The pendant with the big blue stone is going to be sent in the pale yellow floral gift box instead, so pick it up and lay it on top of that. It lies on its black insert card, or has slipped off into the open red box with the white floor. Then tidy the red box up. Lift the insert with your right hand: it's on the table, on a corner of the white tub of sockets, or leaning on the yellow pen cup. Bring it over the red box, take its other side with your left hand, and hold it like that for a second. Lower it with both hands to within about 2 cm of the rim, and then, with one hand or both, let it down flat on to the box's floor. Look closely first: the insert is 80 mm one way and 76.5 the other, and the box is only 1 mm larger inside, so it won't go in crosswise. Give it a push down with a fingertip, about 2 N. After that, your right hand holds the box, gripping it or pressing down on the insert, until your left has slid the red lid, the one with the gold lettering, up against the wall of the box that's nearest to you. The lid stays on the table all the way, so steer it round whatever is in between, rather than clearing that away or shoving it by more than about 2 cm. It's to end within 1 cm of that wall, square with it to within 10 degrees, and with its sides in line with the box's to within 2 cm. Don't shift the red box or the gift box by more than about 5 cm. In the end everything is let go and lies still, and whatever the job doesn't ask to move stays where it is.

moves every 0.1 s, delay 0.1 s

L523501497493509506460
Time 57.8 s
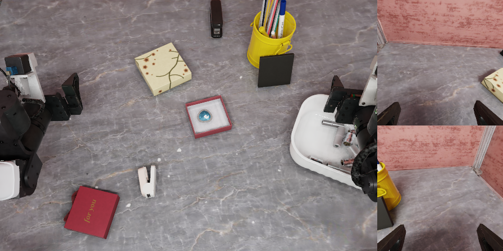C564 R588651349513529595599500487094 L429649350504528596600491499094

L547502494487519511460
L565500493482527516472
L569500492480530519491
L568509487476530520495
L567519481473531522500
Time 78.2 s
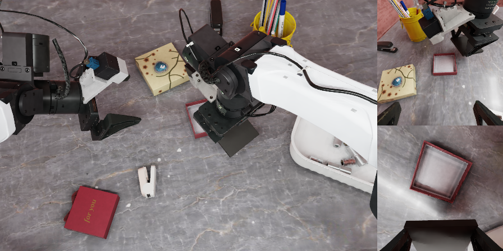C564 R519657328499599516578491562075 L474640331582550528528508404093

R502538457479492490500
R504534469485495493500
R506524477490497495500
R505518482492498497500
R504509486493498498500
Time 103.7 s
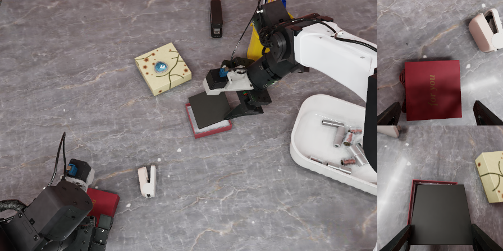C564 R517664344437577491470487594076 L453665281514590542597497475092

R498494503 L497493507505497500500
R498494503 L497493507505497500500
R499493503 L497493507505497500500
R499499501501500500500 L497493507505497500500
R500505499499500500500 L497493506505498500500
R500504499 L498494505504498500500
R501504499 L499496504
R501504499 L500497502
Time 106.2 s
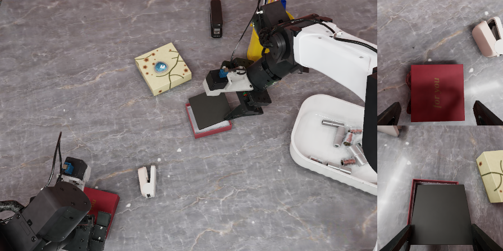C564 R517665344437577490470487594076 L452664283512588546597498477092

L501497501
L501497501
L501497501
L500497501
L500497501
L500497501
L501497501
L501497501
R499499497 L500497501
R497499495 L501497501
R495498494 L501497501
R494497493 L501497501
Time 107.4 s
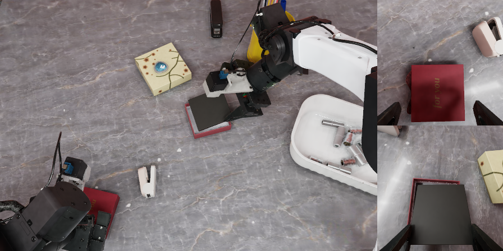C564 R517666343436577490470487594076 L452663283512588546597498477092

R494496491 L501498501
R494496490 L501497501
R495495491500501497500 L501497501
R497495492501501497500 L501498501
R499494495501501497500 L501497501
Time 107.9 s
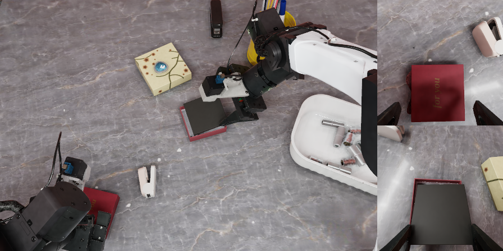C564 R514666341435575489469487594076 L452663283512588546597498477092

R500494496501501497500 L501497501
R501494498501501497500 L501497501
R501494498501501497500 L501497501
R502494498501501497500 L501498501
R502494498501501497500 L501498501
R502494498501501497500 L501498501
R502494498501501497500 L501498501
R502494498501501497500 L501498501
R502495498501501497500 L501498501
R502495499 L501498501
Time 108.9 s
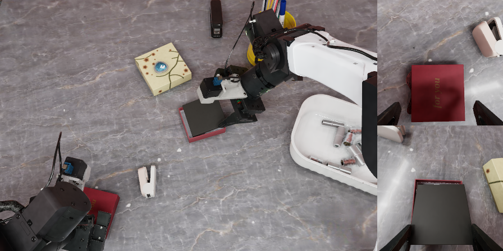C564 R514666340436576489469488594076 L452663283512588546597499477092

R501496500 L501498501
R500496501 L500498501
R500496501
R499495501
R499495502
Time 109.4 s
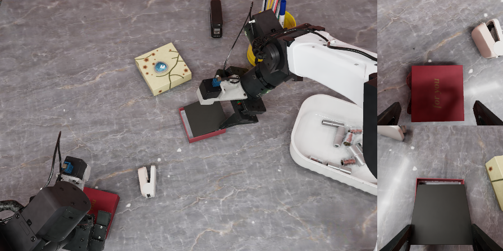C564 R514666339438578489470489595076 L452663283512588546597498477092

R499495502
R499495502
R499495502
R497495500
R496495499
R494496498
R494498497
R493499497
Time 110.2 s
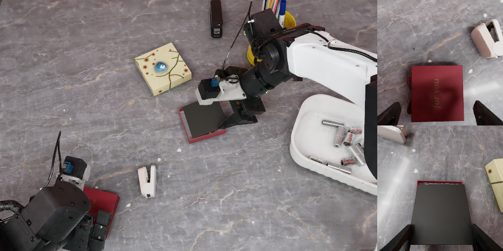C564 R513665338438578489469489595076 L452663283512588546597498477092

R494499498
R495498501
R496498503
R498498504
R498499504
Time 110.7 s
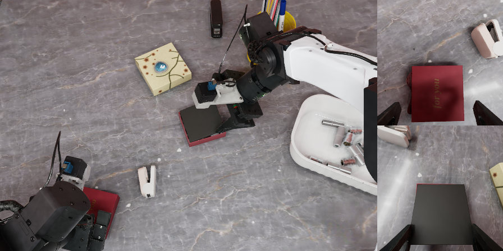C564 R512665336438578488469490595076 L452663283512588546597498477092

R498498504
R498498505
R498498505
R498498504
R498498504
R498498504
R498498505
R498498505
R498498504
R498499504
R498500502
R498501500500500500500
R498502499499500500500
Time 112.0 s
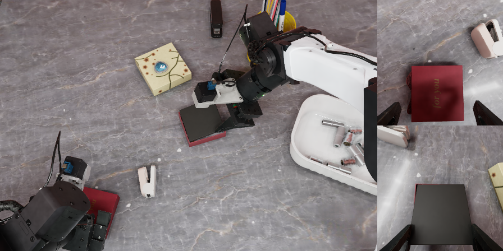C564 R512665337438578489470490595076 L452663283513588546597498477092

R498503498498500500500
R499504498497500500500
R499505497497500500500
R498506495496500499500
R498507494495500499500
R498508493495500499500
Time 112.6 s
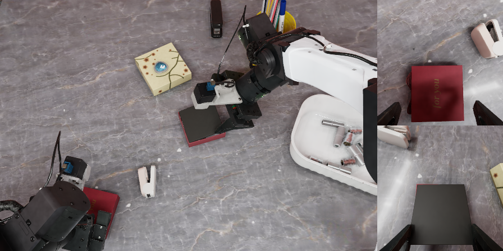C564 R512666336438578488470491595076 L452663283513588546597498477092

R499509494494500499500
R500509495495500499500
R500509496496500499500
R499508497496500500500
R499509498497500500500
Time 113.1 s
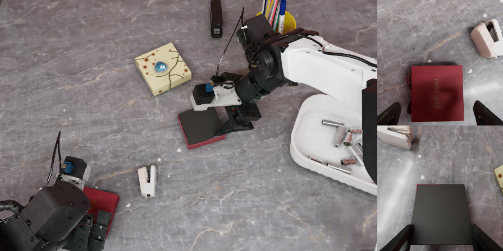C564 R512666335439578486470493595076 L452663283513588546597498477092

R499508498497499500500
R499508498497499500500
R499508498497499500500
R499508498497499500500
R499508498497499500500
R499508498
R499508499
R499508499
R499508499
R498509498
R498510498
R497509497
R497507497
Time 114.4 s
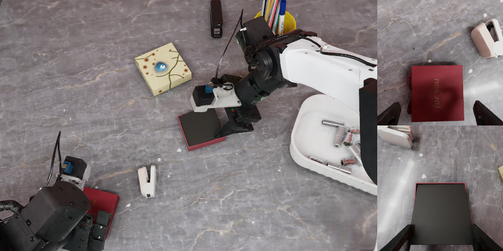C564 R512667334440578485470495595076 L452663283513588546597498477092

R497507498
R498507498
R499507498
R499507498
R499506498
R499506499
R499506499
R499505499
R499504499
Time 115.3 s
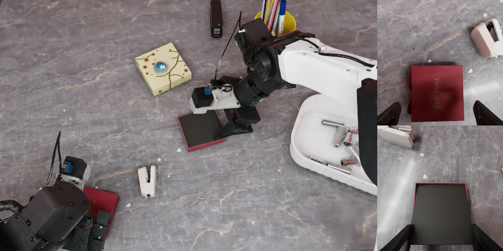C564 R511668334440578484469496595076 L452663283513588546597498477092

R499504499
R499504499
R499504499
R499504499
R499502499
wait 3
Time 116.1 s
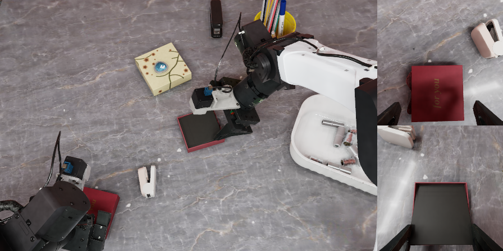C564 R511668333439578484469496595076 L452663283513588546597498477092

hold
R500502500500500500519
R500501500500500500519
R500502500500500499512
hold
hold
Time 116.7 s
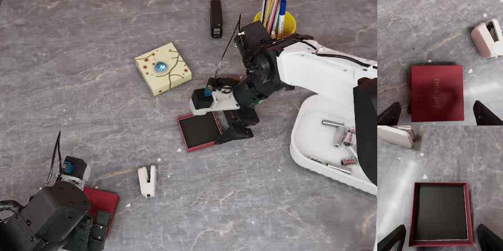C564 R511669333439578483469496595093 L452663283513588546597498477092

hold
L500500501
R501498501 L500501503
R499473502499502499500 L500501503
R498449502498503499500 L502501502
R495442503489511497500 L503500501
R494446501481518495500 L503500501
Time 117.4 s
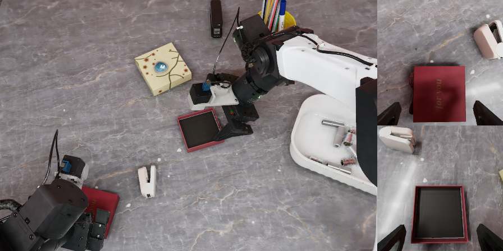C564 R510664334439578483471498596093 L451663283512588546598498478092

R495461495472525492500 L503500501
R495475492465528491500 L503500501
R494497492464527491500 L503500501
R494512494466525491500 L503500501
R494521496476518494500 L503500501
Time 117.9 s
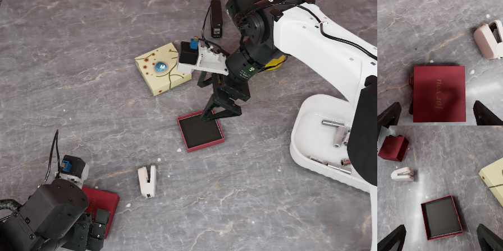C564 R506653336440577478498527596093 L451663283512588546598498478092

R493522500485512497500 L502500501
R494512502493507499500
R495505502497504501500
R497500501
R498498500
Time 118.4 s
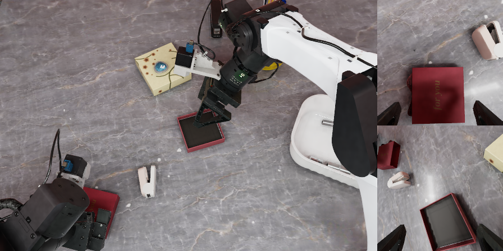C564 R505660336441576473512542590093 L452663284512588546597498477092

R499498500
R499498499
R499497500
R499497500
R499497500
R499497500
R499497500
R499497500
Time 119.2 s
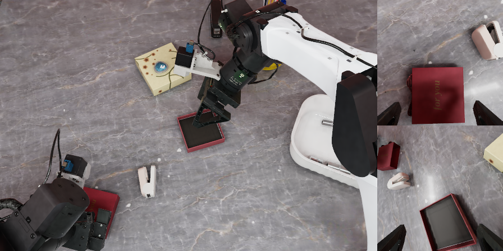C564 R505660336441576473512542590093 L452663284512588546597498477092

R499498500
R500498500
hold
hold
R500498500500500500460
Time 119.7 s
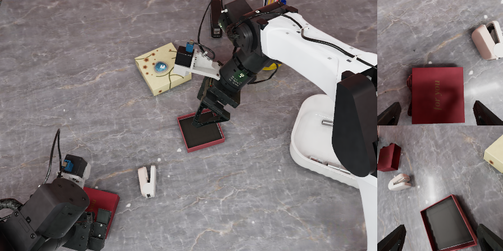C564 R504660336440575472512543590093 L452663284512588546597498477092

R500498500500500500460
R500498500500500500460
R500498500500500500460
R500498500500500500460
R500498500500500500476
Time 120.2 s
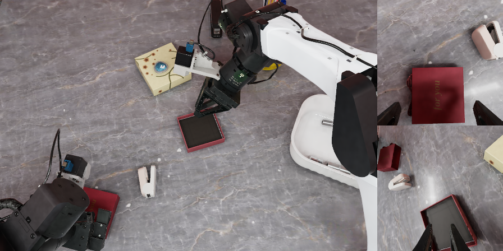C564 R504660336440575472512543590016 L452663284512588546597498477092

R500498500500500500493
hold
hold
hold
hold
hold
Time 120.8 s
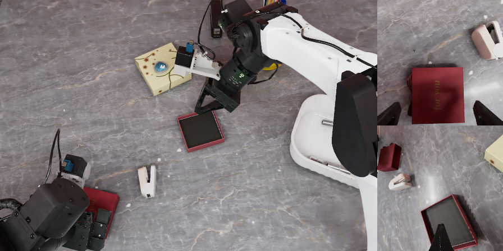C564 R504660336440575472512543589000 L452663284513588546597498477092

R500504501
R501511502
R501517502
R502522502
R502526501
R502528501
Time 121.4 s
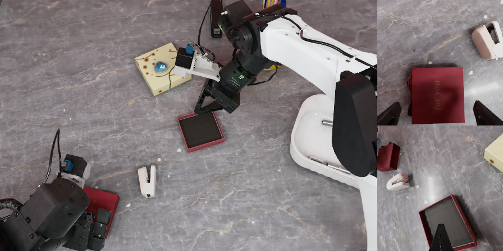C564 R504662336440575473512542590000 L452663284513588546597498477093

R502528501
R502528501
R502526501
R502525500
R503525499 L500507500
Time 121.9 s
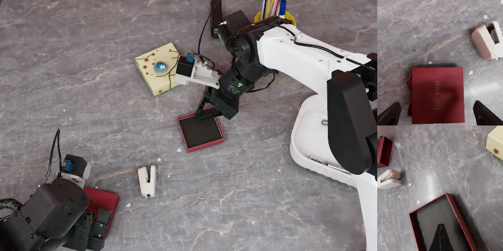C564 R504668336440575472512543590000 L452663284513588546597498477093

R504524499 L500513500
R504520500 L501518500
R503516500 L502518501
R502513500 L503513502
R502512499 L503510503
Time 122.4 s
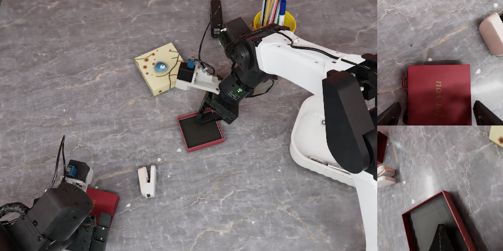C564 R505672335440575472512543590000 L451669283511588545597499477093

R503512499 L503507503
R503512498 L502506503
R503512498 L502504502
R503512498 L501503501
R504512498
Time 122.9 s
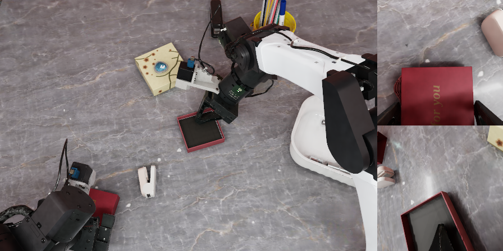C564 R504672336439575473512542590000 L452671284513588546597498477093

R504512498
R504512498
R504512498
R504512498
R503512498
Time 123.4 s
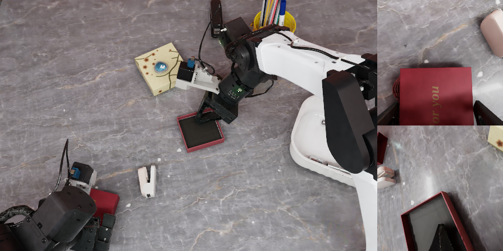C564 R504672336439574473511542590000 L452672284513588546597498477093

R503512498
R504511499500499497500
R505511499500500496500
R505511499500500496500
R504511499500500496500
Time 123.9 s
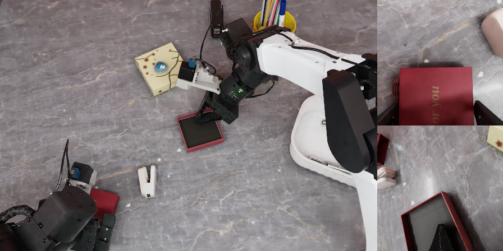C564 R504672336437573473511543590000 L452672284513588546597498477093

R505511499500500496500 L499499501500499500484
R505511499500500496500 L499499501500499500484
R505511499500500496500 L500499501500499500491
R505511498500500496500 L500499500500500500495
R505511498500500496500 L500499500500500500495
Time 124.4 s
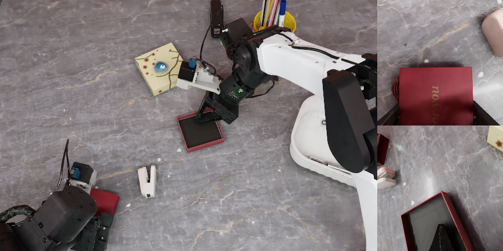C564 R504672336437573473511543590000 L452672284513588546597498477082

R505511498500499496500 L499499501500499500495
R505511499500499495500 L505500495500498500505
R505511499500499495500 L510501489500496500500
R504511499500499495500 L515502483499494500500
R504511499500499495500 L513503481498490500500
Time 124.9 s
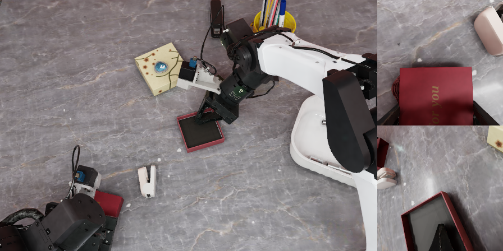C564 R504672336437572473511543589000 L455672282513587547597498476082

R504511499500499495500 L513504482497486499500
R504511499500499495500 L516503482497485499500
R504511499500499495500 L521503483496484498500
R504510499500499496500 L525503484495484498500
R504510499500500496500 L530503486495485497500
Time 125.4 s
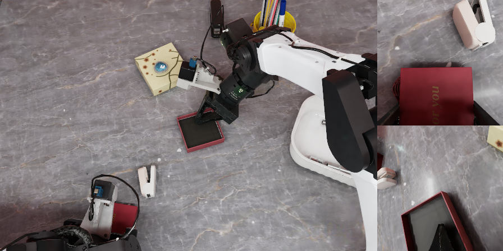C564 R504672336437572472511544589000 L464672277507586550599500486082

R504510499501500496500 L534503487495487497500
R504510499500500496500 L540503489495489497500
R504510499500500496500 L543504490494492497500
R504510499500500496500 L531504491494494497500
R501506499501500498500 L532504491494496497500
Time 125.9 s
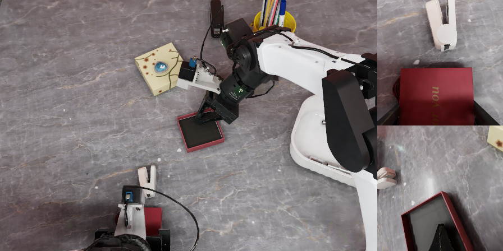C564 R504672336437572472511544589000 L478672275499586551600501500082

R499502500501500500500 L536503491494496498500
R499502500 L532503491494497498500
R500503500 L535503493494496498500
R500503499 L536503496494495498500
R500503499 L531503496494496498500
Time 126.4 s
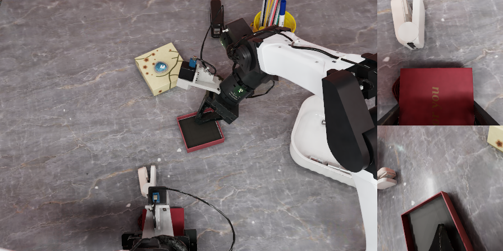C564 R504672336437572472511544589000 L490672275498586550600500504082

R500503499 L532503499495495498500
R500503499 L533503501495493499500
R500503499 L530503501495494499500
R500503499 L530503508496492499500
R500503499 L528503513496491499500
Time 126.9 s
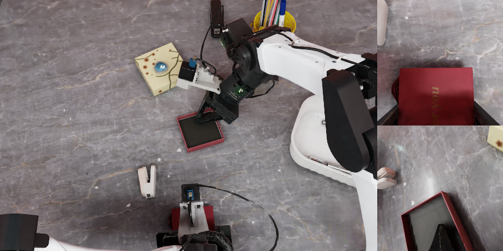C564 R504672336437572472511544589000 L504672276497587549600498509082

R500503499 L531503523496489500500
R500503499 L529503530496488500500
R500503499 L515503521496491501500
R500503499 L505504524497493503500
R500503499 L501504527497493504500
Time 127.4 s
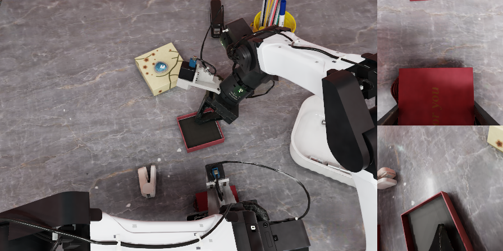C564 R504672336437572472511544589000 L517672285495588548598494521082

R500503499 L497504537497493504500
R500503499 L493504540497494504500
R500503499 L490504527497498505500
R500503499 L491504522497500505500
R500503499 L494504519497501505500
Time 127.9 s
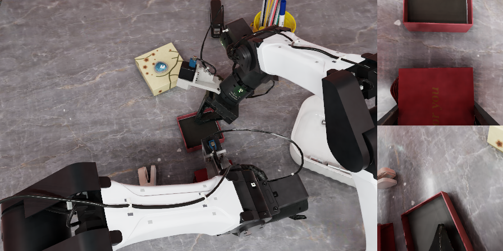C564 R504672336437572472511544589000 L516672298491588547595494531082

R500503499 L494503521497501504500
R500503499 L493503521497500504500
R500503499 L493503517497501504500
R500503499 L495503513497502504500
R500503499 L496503508497502503500
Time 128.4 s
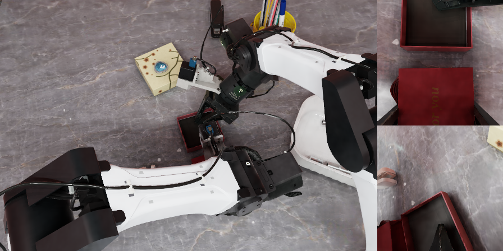C564 R504672336437572472511544589000 L515672305489588546594495532082

R500502499 L496503508497502503500
R500502499 L495503509497502503500
R500502499 L495503511497502503500
R500503499 L495503511497501503500
R500502499 L496503508498501503500
